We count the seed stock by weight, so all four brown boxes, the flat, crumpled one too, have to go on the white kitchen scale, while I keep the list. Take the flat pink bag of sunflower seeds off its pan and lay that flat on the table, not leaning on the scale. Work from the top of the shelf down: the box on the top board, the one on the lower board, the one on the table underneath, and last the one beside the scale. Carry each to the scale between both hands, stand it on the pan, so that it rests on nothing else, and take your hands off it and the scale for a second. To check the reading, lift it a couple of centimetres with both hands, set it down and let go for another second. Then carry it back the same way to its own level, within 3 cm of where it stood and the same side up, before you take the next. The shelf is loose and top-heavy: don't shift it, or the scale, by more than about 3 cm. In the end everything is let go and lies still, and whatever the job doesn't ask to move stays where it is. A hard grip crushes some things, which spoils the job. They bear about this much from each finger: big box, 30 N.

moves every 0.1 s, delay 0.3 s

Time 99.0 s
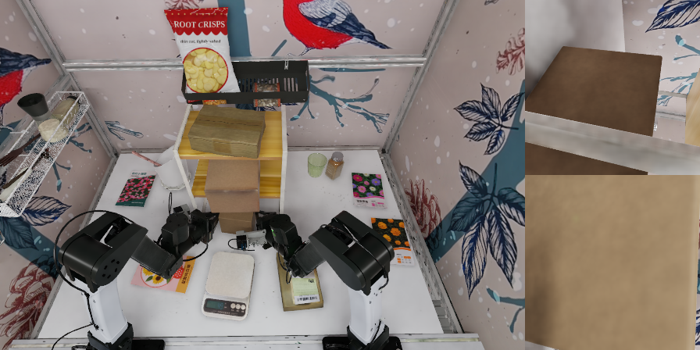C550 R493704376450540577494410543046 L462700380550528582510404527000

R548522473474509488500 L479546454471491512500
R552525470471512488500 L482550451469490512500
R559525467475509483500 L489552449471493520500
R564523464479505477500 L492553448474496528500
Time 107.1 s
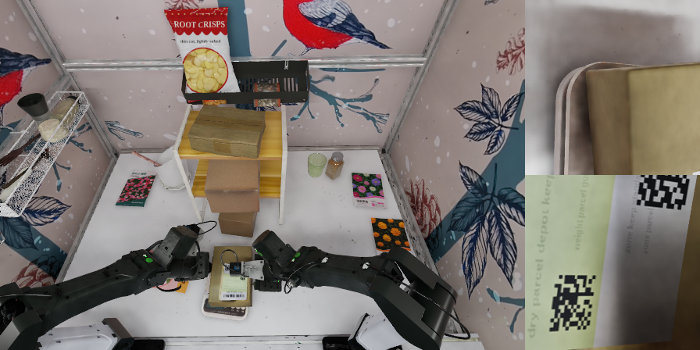C550 R492710330453586521501477597046 L459706335544582536589454497000

R508492516508502500500 L480513486494499504500
R506495514507502498500 L485515484494500505500
R506496515507502498500 L485515485494499505500
R506496515507503498500 L485515486494499504500
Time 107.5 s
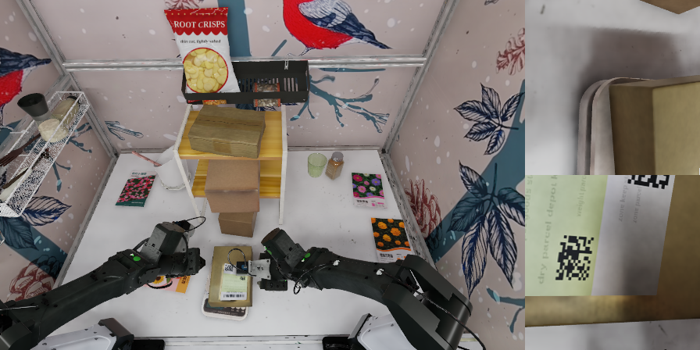C550 R495707330449583522502476597046 L455703336546580539587452497000

R506496515507503498500 L485514487494499504500
R505496514507503498500 L487512489495499504500
R503496511506503499500 L493507492497499503500
R501496509504502500500 L497503496
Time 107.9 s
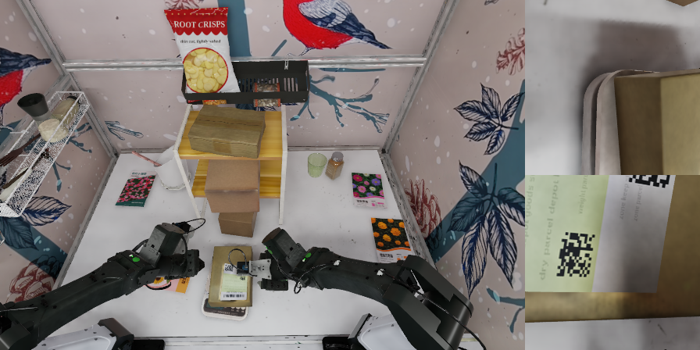C550 R495707331449583522501475597046 L453704335545581538588453497000

R500496506503501500500 L498502499
R500498503
R499498501
R498498500
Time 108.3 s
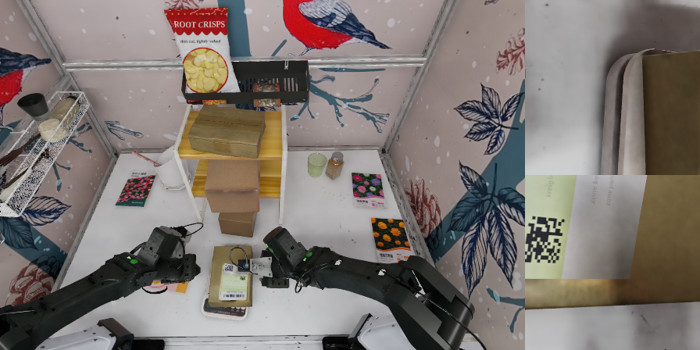C550 R497706333451583527502471596046 L451707332543584535589455499000

R498499500
R498499500
R498499499
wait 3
R499499499 L502499500500498499500
R499499497 L504500498500497499500
R499499494 L508499495500496499500
R498499492 L512498492500496499500
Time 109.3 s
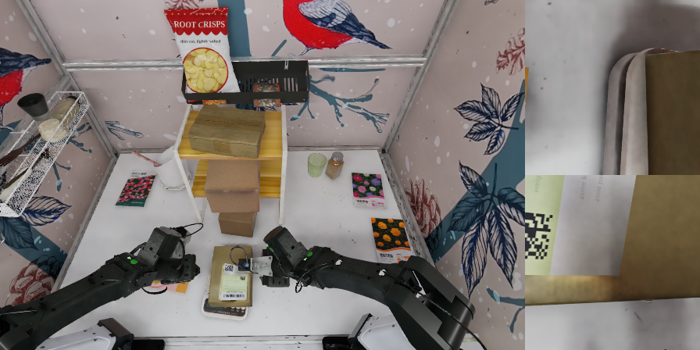C550 R497706334451583528503469595046 L451707332542584535589455500000

R493499492499501501500 L517496494501497498500
R490501494499501501500 L520495497501498498500
R487501497 L520496501501499498500
R485501500 L519496503
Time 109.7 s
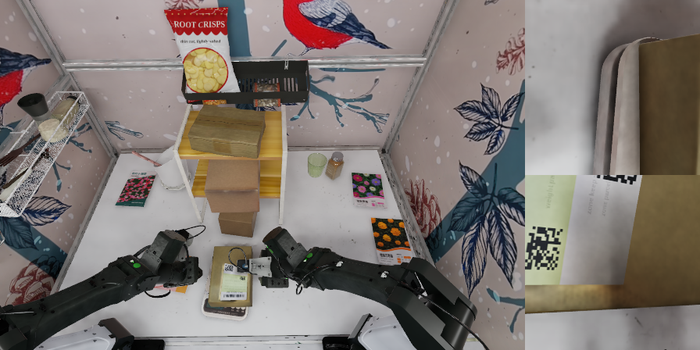C550 R495705333450582528502469595046 L454707330542584535589455502000

R483501502500501501500 L519493505502500498500
R483501502 L521490505503501497500
R487501501 L517490506503501497500
R489499501 L514490506502501497500
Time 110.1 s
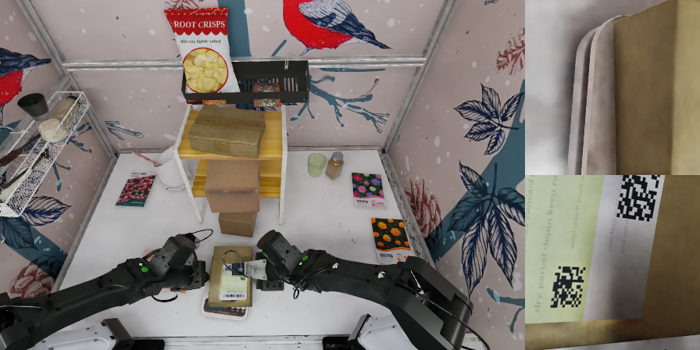C550 R492704331449581527501469595046 L458708328542584534589455502000

R489497502 L514488506502501496500
R489496502500499503500 L514487505502502495500
R489496502500499503500 L514487505502502495500
R490496501500499503500 L514487505502502495500
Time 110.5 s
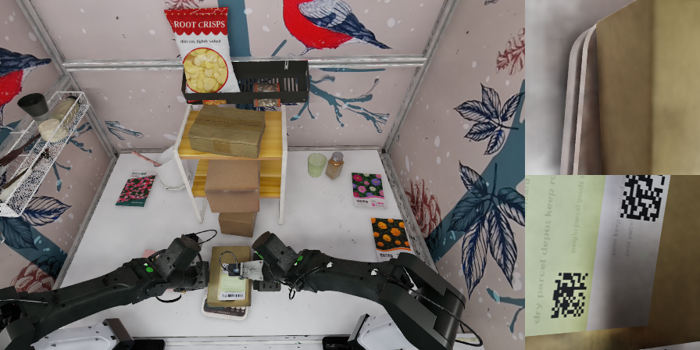C550 R491706331451582528502469595046 L459709328539585535590457502000

R490496501500499504500 L514488505502502495500
R490495500500499504500 L514488504502502494500
R491495500500499504500 L514488504503502494500
R491495500500499504500 L514489504503502494500
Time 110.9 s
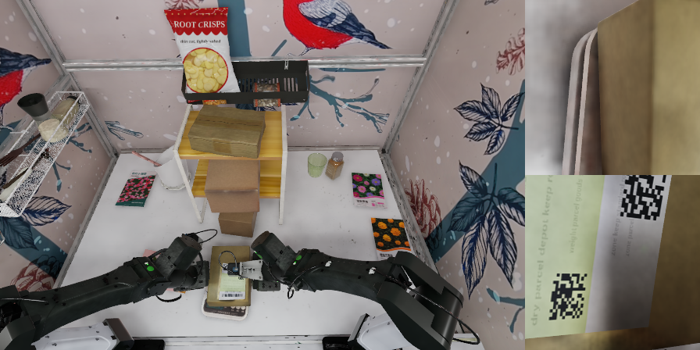C550 R491706331452583528502469595046 L459709329538586535591458503000

R493491499500498504500 L512486502502503494500
R494487497499498503500 L510483500500503494500
R495479496499497503500 L510475499500504494500
R495471496499497504500 L509468499500504493500
